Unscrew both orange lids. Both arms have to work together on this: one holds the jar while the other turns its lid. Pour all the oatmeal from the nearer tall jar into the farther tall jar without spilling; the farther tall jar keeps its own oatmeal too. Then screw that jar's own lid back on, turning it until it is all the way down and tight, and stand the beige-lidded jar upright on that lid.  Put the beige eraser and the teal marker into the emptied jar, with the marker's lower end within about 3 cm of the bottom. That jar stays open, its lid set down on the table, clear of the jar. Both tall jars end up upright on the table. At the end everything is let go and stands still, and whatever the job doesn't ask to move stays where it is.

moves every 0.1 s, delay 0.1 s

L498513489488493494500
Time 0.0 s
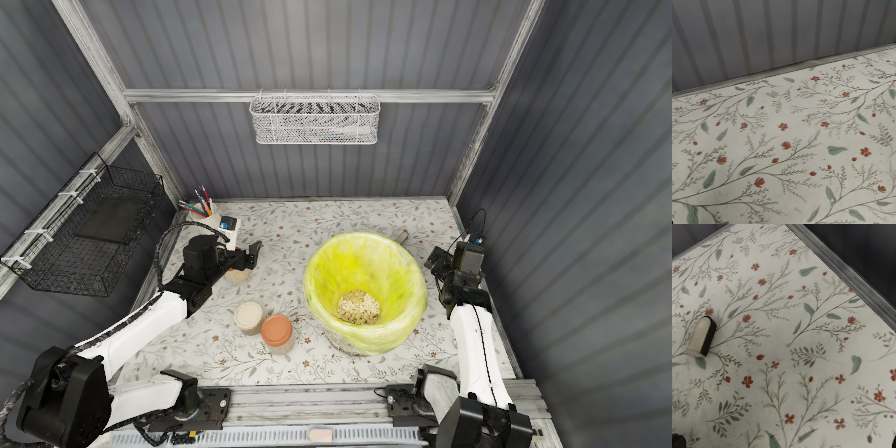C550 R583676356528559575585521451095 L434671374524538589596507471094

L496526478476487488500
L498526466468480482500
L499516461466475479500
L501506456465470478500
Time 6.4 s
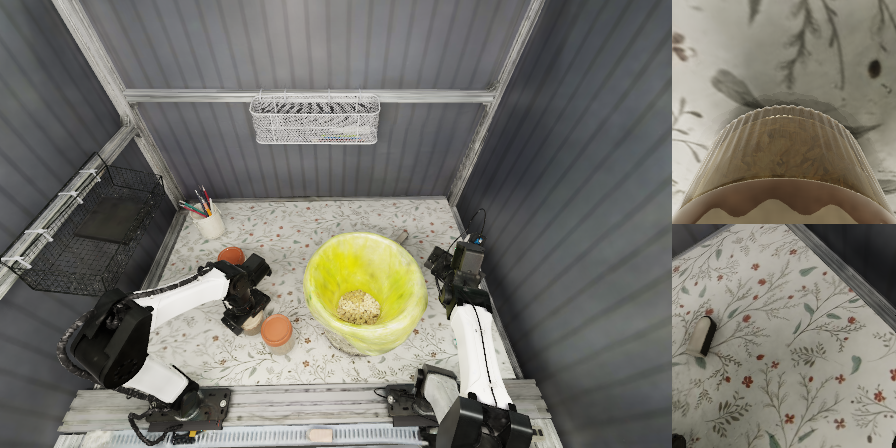C550 R583676356528559575585521451095 L438714329500600499559501581082

L489480501500511500490
L483479504501515499490
L470482509502521498490
L460486510502526499490
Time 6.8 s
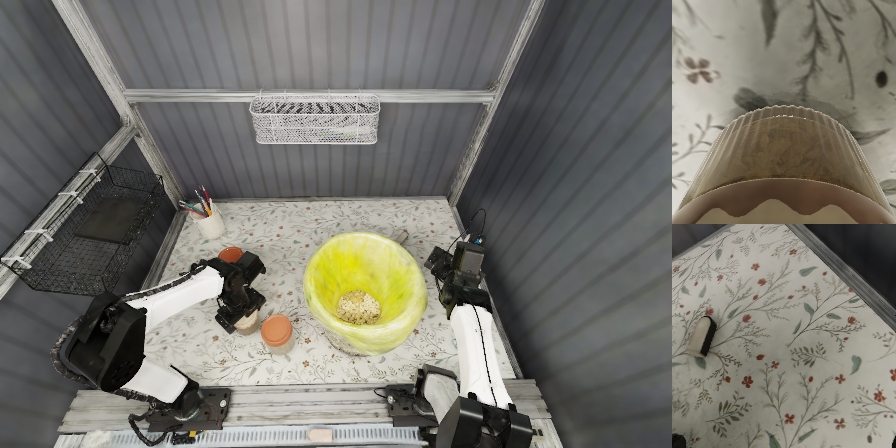C550 R583676356528559575585521451095 L433711329499600497565503576082

L447490510502530499490
L438493509501532499490
L437496506500530500490
L441496506500529500490
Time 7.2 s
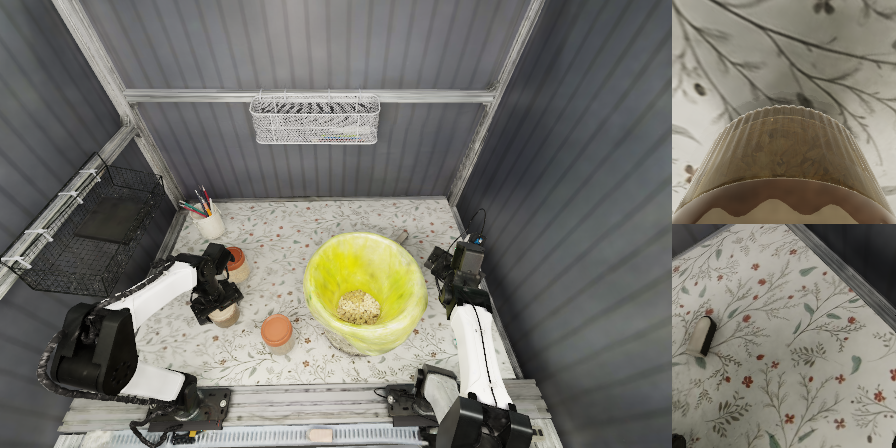C550 R583676356528559575585521451095 L415709334500600499578501562082

L455497508502525500490
L464498511503520500490
L479504511503515500490
L489509511503510500490
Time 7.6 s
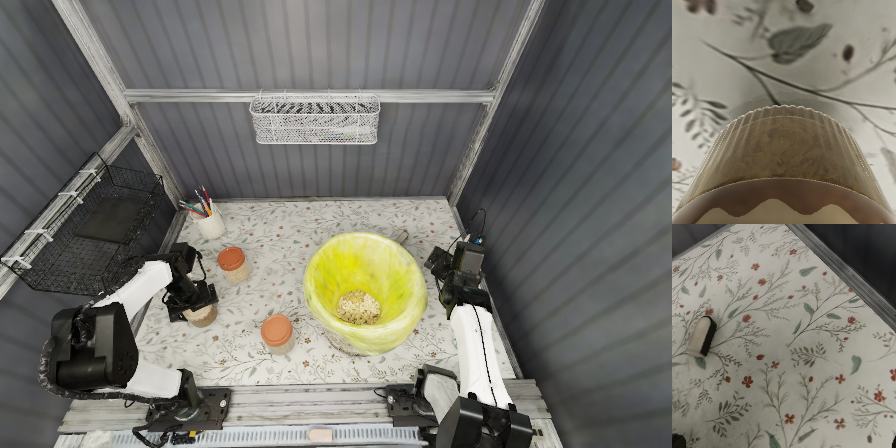C550 R583676356528559575585521451095 L399710333500600497588501548082

L497510510503507500490
L500512506502504500490
L500509504
L500505505
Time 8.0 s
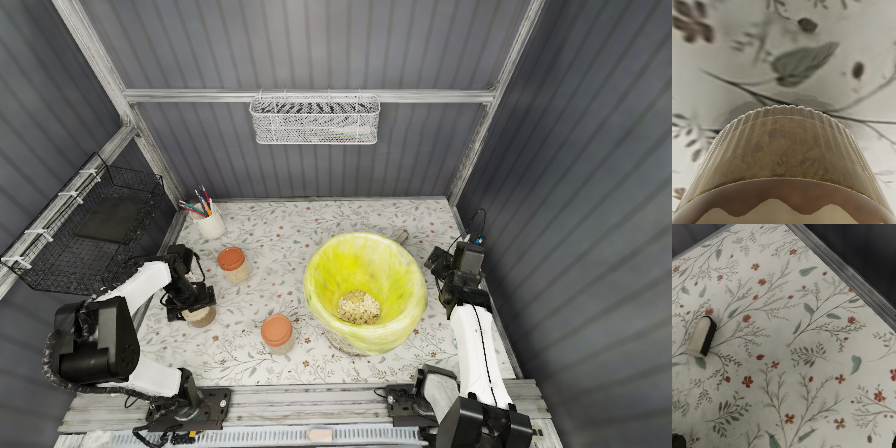C550 R583676356528559575585521451095 L398713334500600497591501541082

L500501506
L500501505
L500501505
L500501505
L500501503
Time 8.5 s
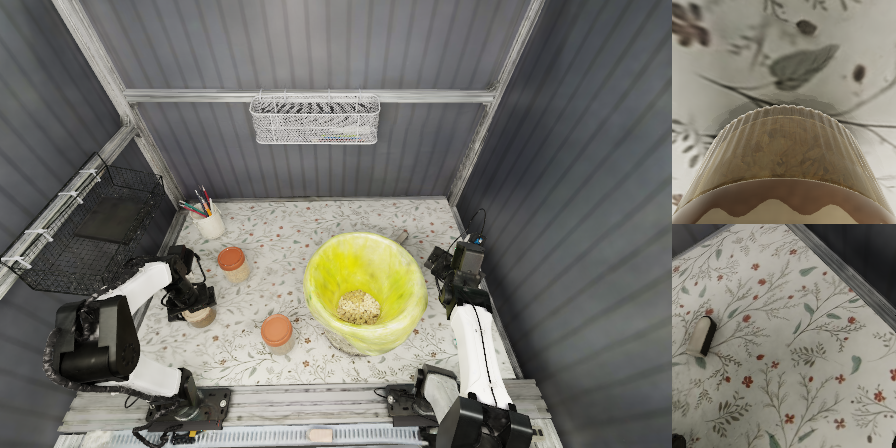C550 R583676356528559575585521451095 L397714335500600498591500541082

hold
hold
hold
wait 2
L501500500500500500514
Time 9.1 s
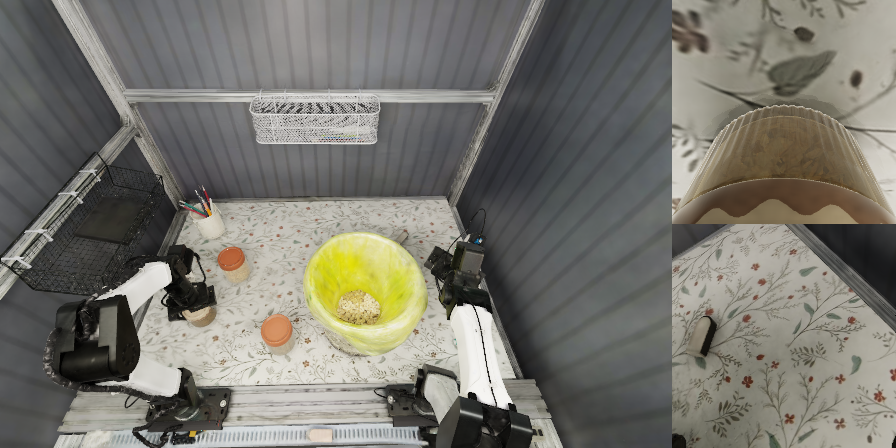C550 R583676356528559575585521451095 L397714335500600499591500541082

L501500500500500500513
L501500500500500500511
hold
hold
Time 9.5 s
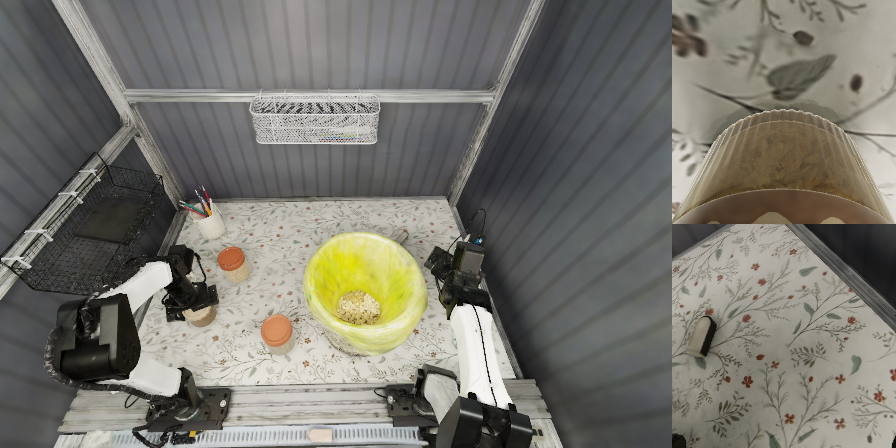C550 R583676356528559575585521451095 L397714336500600499591500541094

hold
L502489493498500499500
L503480486495500499500
L503467485496499500500
L503456488
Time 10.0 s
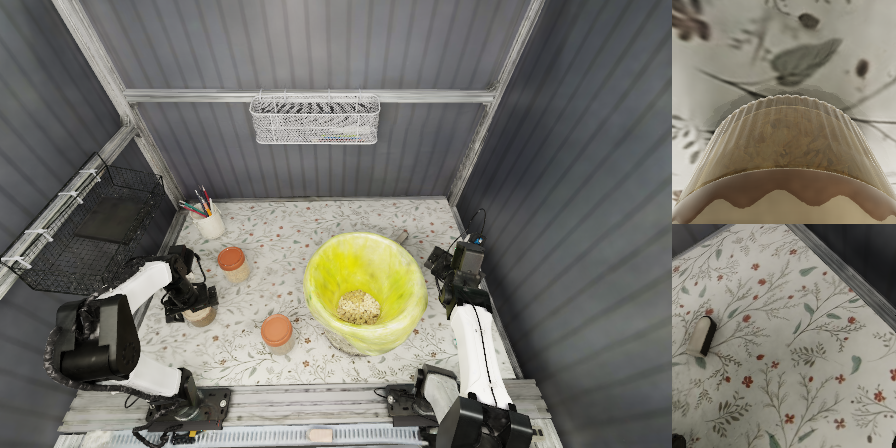C550 R583676356528559575585521451095 L398713334501600496591501541094

L504451489500497504500
L506452488499496506500
L517454483500498510500
L524454478502500514500
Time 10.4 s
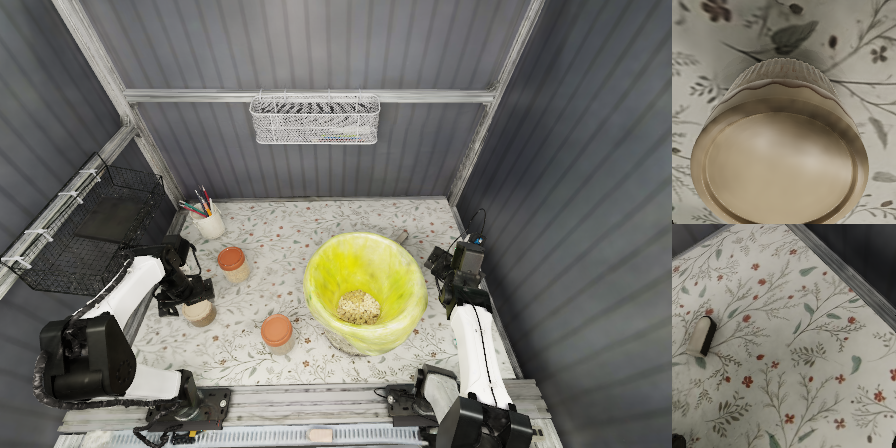C550 R583676356528559575585521451095 L400699333498600499591502541094

L537458474507504513500
L542462473511506512500
L546476475512508508500
L548488478512508505500
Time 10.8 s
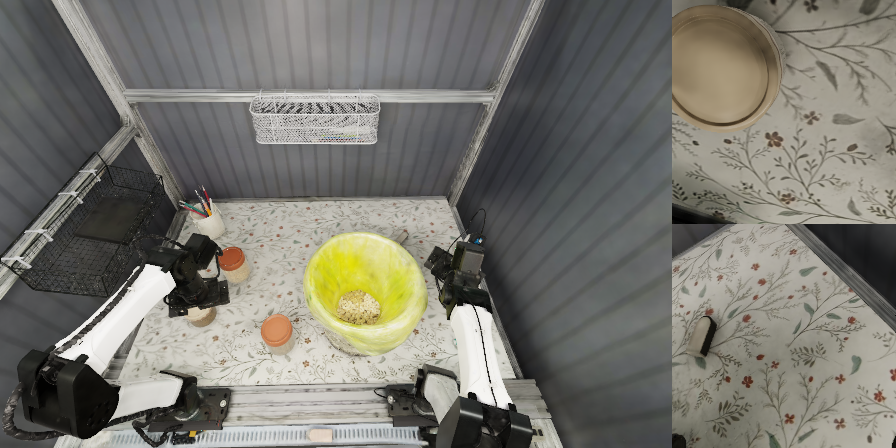C550 R583676356528559575585521451095 L415687327489599509595508529094

L553495477514511502500
L558499475516514500500
L559498473519516497500
L559495476521516494500
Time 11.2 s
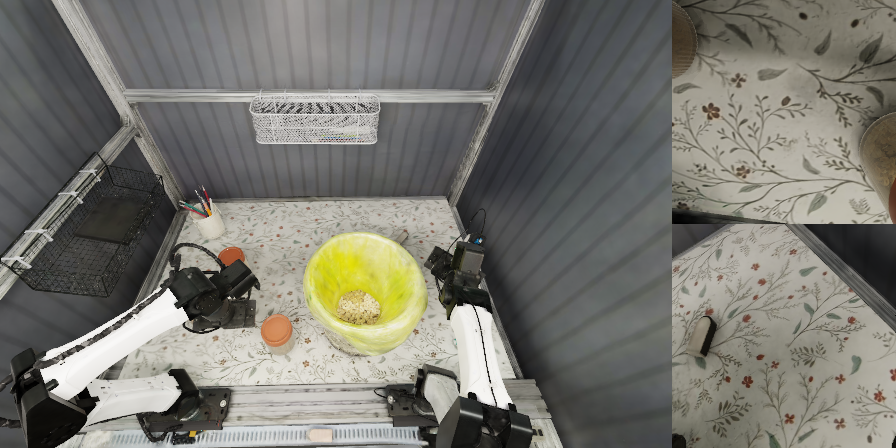C550 R583676356528559575585521451095 L436686316492597523600507505094

L550495481520514494500
L544495486518512494500
L531497492514508496500
L524500495512505498500
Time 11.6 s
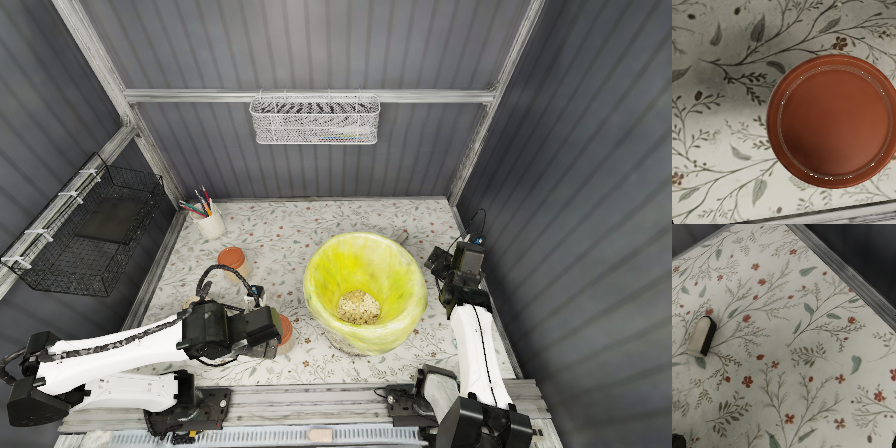C550 R583676356528559575585521451095 L453685306505593537598502482094

L513500500509502499500
L505499504507499499500
L500498507505498499500
L498499506504498500500
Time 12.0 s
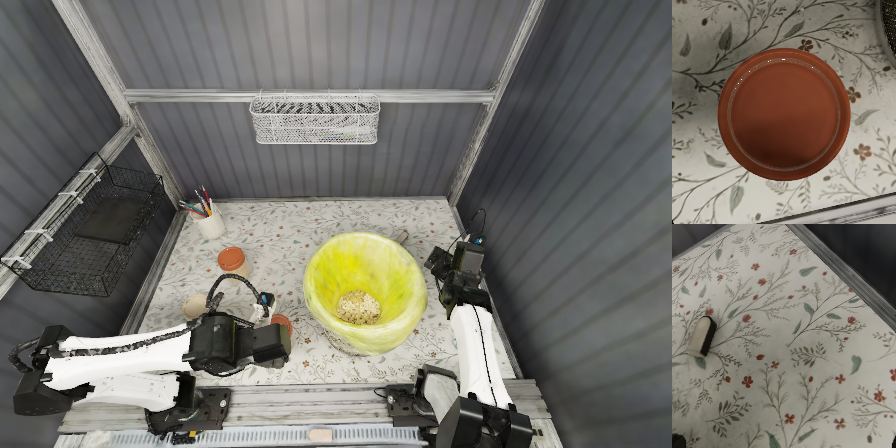C550 R583676356528559575585521451095 L459685304509590542597501477094

L498499506504498500500
L497499505504498500500
L498499505503498500500
L498499503
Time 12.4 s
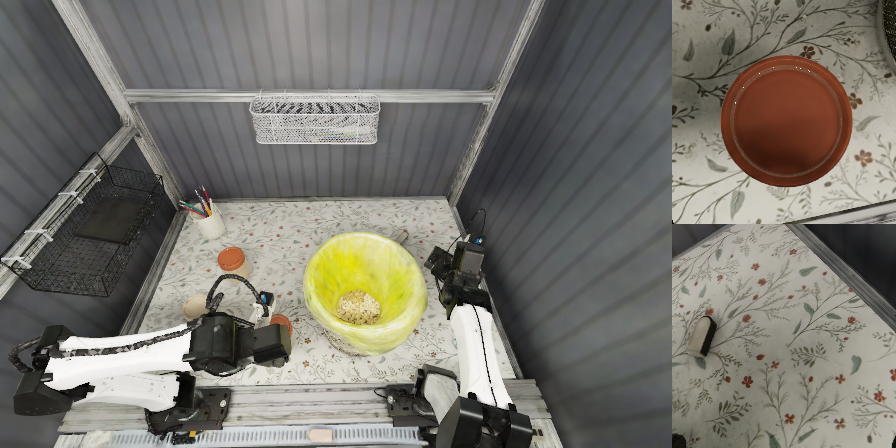C550 R583676356528559575585521451095 L458685305508590544598502478094

L500499502
hold
hold
hold
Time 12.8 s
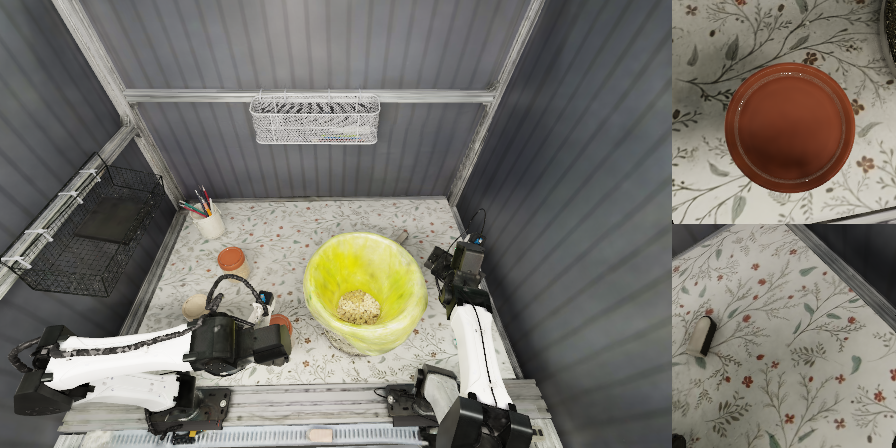C550 R583676356528559575585521451095 L458685306508589545598502479094

hold
L504507502500501498500
L509515505501501497500
L509523507501501497500
L510526508501502498500
L509527510
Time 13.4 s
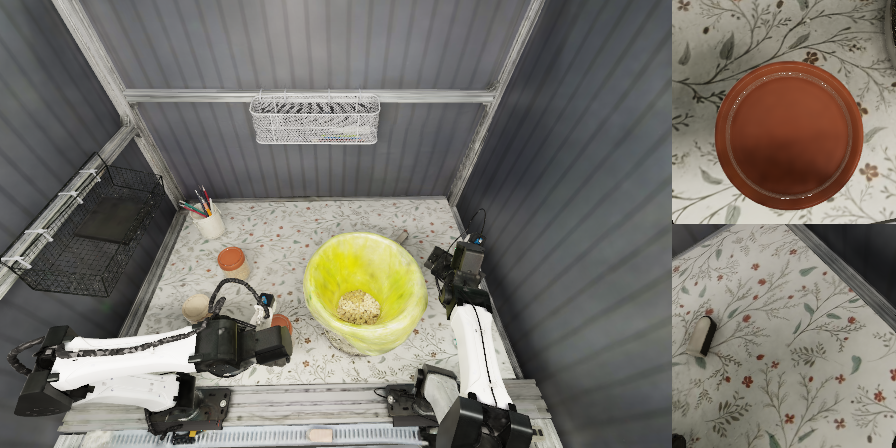C550 R583676356528559575585521451095 L459690307509588546598501480094

L509526512500503500500
L509520515499503500500
L510514517499503500500
L510510517
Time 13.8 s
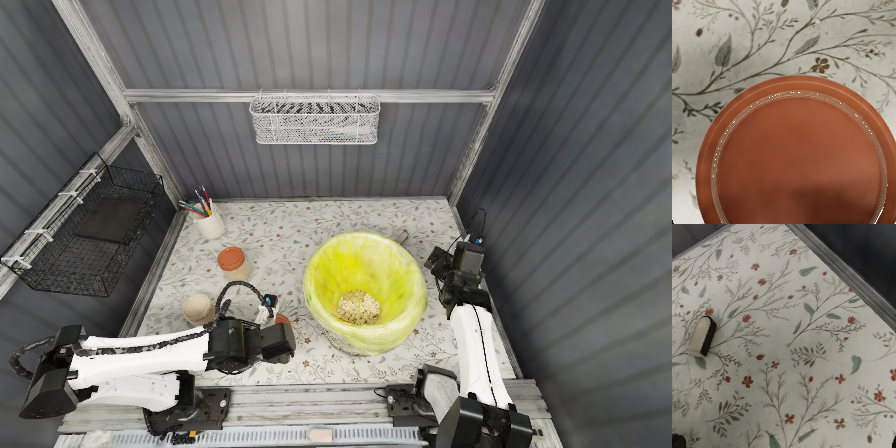C550 R583676356528559575585521451095 L459697311507588547598502481094

L508509515498502500500
L506508509498502501500
L505506503497503501500
L504504499497503501500
